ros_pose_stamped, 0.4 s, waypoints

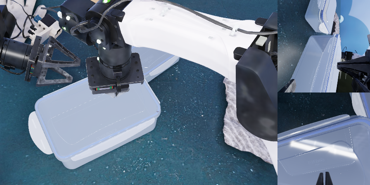R 240 53 100, 3 7 -100, 19 -98 -6, 0. L 298 152 89, -7 -93 -37, -12 -36 93, 78. Camera -129 -3 731, 50 1 -86, 2 -100 0
right_pose: {position: {x: 0.2403, y: 0.0530, z: 0.1002}, orientation: {x: -0.995, y: -0.097, z: -0.019, w: 0.033}}
right_gripper: {position: 0.0000}
left_pose: {position: {x: 0.2985, y: 0.1522, z: 0.0893}, orientation: {x: 0.824, y: -0.069, z: 0.003, w: 0.562}}
left_gripper: {position: 0.0781}

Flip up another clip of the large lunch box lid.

right_pose: {position: {x: 0.2315, y: 0.0399, z: 0.0744}, orientation: {x: -0.995, y: -0.101, z: 0.006, w: 0.001}}
left_pose: {position: {x: 0.2934, y: 0.1351, z: 0.0824}, orientation: {x: 0.814, y: -0.095, z: -0.039, w: 0.572}}
left_gripper: {position: 0.0775}
